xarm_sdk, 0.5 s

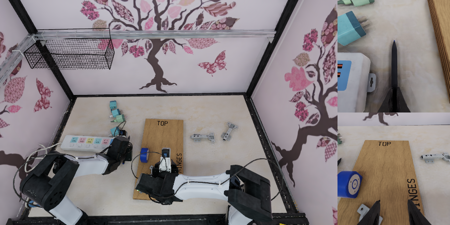R 230 -42 117, 87 -6 -49, -6 -100 1, 41. L 353 170 15, 68 -4 -73, -7 -100 0, 8. Camera -118 -52 883, 63 0 -77, -2 -100 -1
right.set_servo_cartesian([229.6, -42.4, 117.4, 178.4, -60.8, -2.3])
right.set_gripper_position(375)
left.set_servo_cartesian([353.0, 169.8, 14.6, -179.6, -43.3, -4.2])
left.set_gripper_position(73)

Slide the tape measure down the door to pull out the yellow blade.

right.set_servo_cartesian([222.6, 18.2, 117.3, 178.1, -60.5, -3.6])
right.set_gripper_position(559)
left.set_servo_cartesian([352.7, 169.3, 71.1, -179.6, -43.2, -4.4])
left.set_gripper_position(0)
